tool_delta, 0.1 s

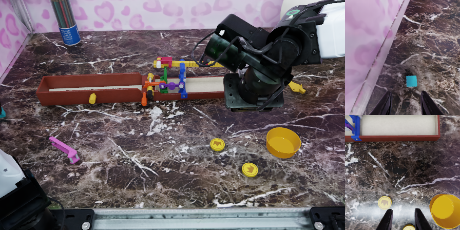R 140 420 437, 0 87 49, 100 0 1, 26. L -466 486 505, -23 75 62, 94 1 33, 38. Camera 540, -2 72 70, 100 2 0

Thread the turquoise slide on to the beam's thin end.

R500500500500500500501 L495506513501498498501
